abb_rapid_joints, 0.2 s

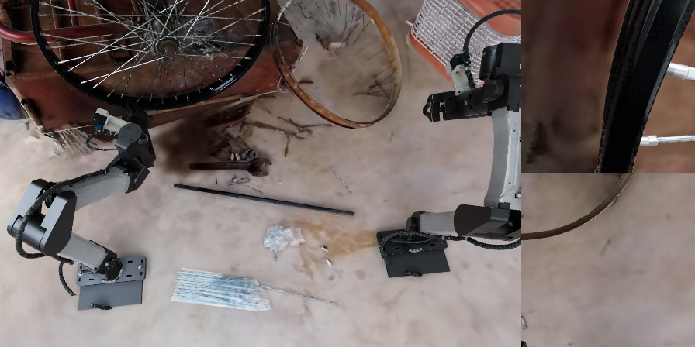R joints -13 76 98 -85 -6 -12, 266 -492 308, 46 0 -89, 2 -100 1, 93. L joints -31 92 42 48 -47 -52, 426 339 230, 96 28 -2, 19 -60 77, 14. Camera -176 3 1029, 40 -2 -92, -10 -100 -2
T_ROB_R: MoveAbsJ [-12.6,76.0,97.7,-84.9,-5.7,-12.4], vmax, fine, tool0;
T_ROB_R: g_MoveTo 93.2;
T_ROB_L: MoveAbsJ [-30.6,91.9,42.3,48.1,-46.7,-51.9], vmax, fine, tool0;
T_ROB_L: g_MoveTo 14.3;

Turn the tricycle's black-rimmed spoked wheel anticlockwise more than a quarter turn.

T_ROB_L: MoveAbsJ [-37.7,105.4,49.3,54.4,-52.4,-68.6], vmax, fine, tool0;
T_ROB_L: g_MoveTo 0.0;
